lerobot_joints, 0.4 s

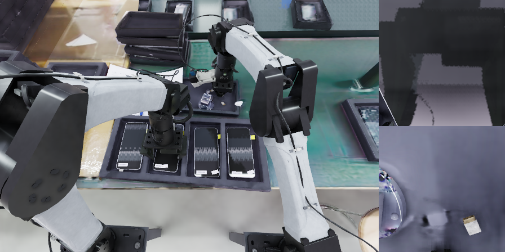R joints 17 152 140 -78 0 -69, 483 -80 18, 0 0 -100, 100 -7 0, 7. L joints -26 110 67 -63 6 -26, 230 95 21, -28 3 -96, 0 -100 -3, 80. Camera 50 2 551, 48 4 -88, 4 -100 -3
{"right_j1.pos": 17.3, "right_j2.pos": 151.7, "right_j3.pos": 140.0, "right_j4.pos": -78.2, "right_j5.pos": -0.1, "right_j6.pos": -68.6, "right_grip.pos": 8, "left_j1.pos": -26.4, "left_j2.pos": 109.5, "left_j3.pos": 66.9, "left_j4.pos": -62.5, "left_j5.pos": 5.7, "left_j6.pos": -26.0, "left_grip.pos": 86}

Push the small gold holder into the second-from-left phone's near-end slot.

{"right_j1.pos": 17.4, "right_j2.pos": 152.0, "right_j3.pos": 139.6, "right_j4.pos": -79.0, "right_j5.pos": -0.2, "right_j6.pos": -69.0, "right_grip.pos": 0, "left_j1.pos": -24.3, "left_j2.pos": 114.1, "left_j3.pos": 74.2, "left_j4.pos": -64.7, "left_j5.pos": 5.6, "left_j6.pos": -23.2, "left_grip.pos": 87}
